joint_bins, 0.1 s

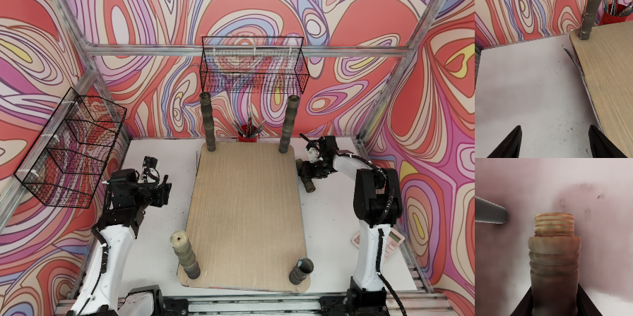R joints 1 127 91 -32 -17 0, 501 -242 27, 36 31 -88, 12 -95 -28, 36. L joints 7 61 46 -21 15 14, 337 304 211, 80 -15 -58, -21 -98 -3, 65. Camera -112 61 894, 63 -2 -78, -2 -100 1

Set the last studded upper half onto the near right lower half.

125 122 129 120 121 134 85 124 125 130 129 133 134 186
